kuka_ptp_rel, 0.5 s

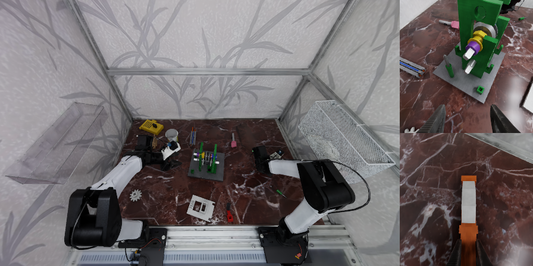R joints 10 101 43 -9 39 57, 344 -354 24, 41 -58 -71, -82 -57 -1, 17. L joints -1 84 51 -28 51 54, 316 167 152, 28 -78 -56, -94 -35 1, 54. Camera -51 61 800, 64 -1 -77, -1 -100 0

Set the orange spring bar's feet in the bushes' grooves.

R: PTP_REL {A1 0.10, A2 -4.16, A3 2.58, A4 -7.09, A5 0.34, A6 -0.07}
R: GRIP(6.1)
L: GRIP(54.6)
